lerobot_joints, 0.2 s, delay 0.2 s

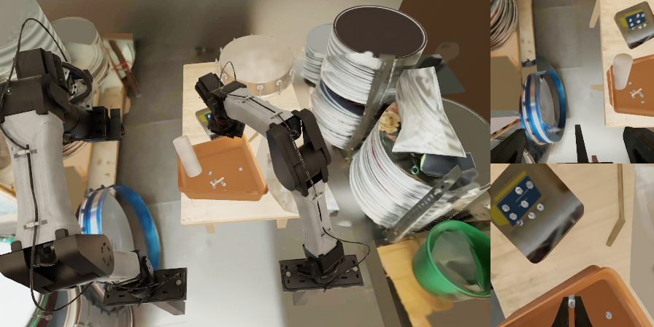R joints 32 119 100 -53 14 50, 422 -13 103, 38 -4 -92, -32 -94 -10, 7. L joints 13 77 98 -83 6 11, 277 274 306, 47 -1 -88, 0 -100 2, 92. Camera -174 -29 833, 54 -3 -84, -7 -100 -1
{"right_j1.pos": 32.0, "right_j2.pos": 119.0, "right_j3.pos": 99.9, "right_j4.pos": -52.7, "right_j5.pos": 13.6, "right_j6.pos": 49.9, "right_grip.pos": 8, "left_j1.pos": 12.6, "left_j2.pos": 77.5, "left_j3.pos": 97.8, "left_j4.pos": -83.5, "left_j5.pos": 6.5, "left_j6.pos": 10.8, "left_grip.pos": 100}

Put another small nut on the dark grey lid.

{"right_j1.pos": 23.9, "right_j2.pos": 129.3, "right_j3.pos": 109.8, "right_j4.pos": -40.3, "right_j5.pos": 1.1, "right_j6.pos": 4.7, "right_grip.pos": 0, "left_j1.pos": 12.6, "left_j2.pos": 77.5, "left_j3.pos": 97.8, "left_j4.pos": -83.5, "left_j5.pos": 6.5, "left_j6.pos": 10.8, "left_grip.pos": 100}
